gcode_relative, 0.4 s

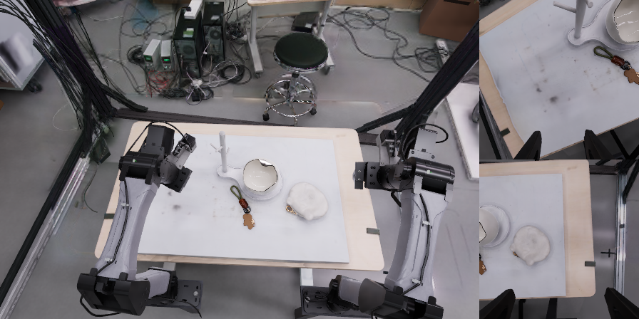R 278 -309 335, 47 -1 -88, -3 -100 0, 92. L 283 225 283, 40 -10 -91, -43 -90 -9, 44. Camera -104 34 1022, 52 2 -85, 5 -100 0

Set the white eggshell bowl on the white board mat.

T2 G91 G1 X7.7 Y-42.4 Z-29.4 A5.4 B1.7 C-15.6 S44.1
